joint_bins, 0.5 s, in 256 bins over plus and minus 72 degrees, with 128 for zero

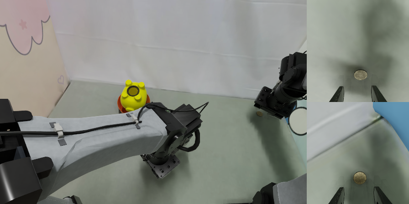R joints -21 97 57 -32 6 17, 321 -375 39, 25 -20 -95, -63 -77 0, 41. L joints -55 91 53 -52 0 0, 145 26 37, -1 1 -100, -82 -58 0, 39. Camera 3 49 561, 57 -4 -82, -4 -100 1

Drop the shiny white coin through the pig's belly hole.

128 128 128 128 128 128 111 126 130 123 135 128 126 110
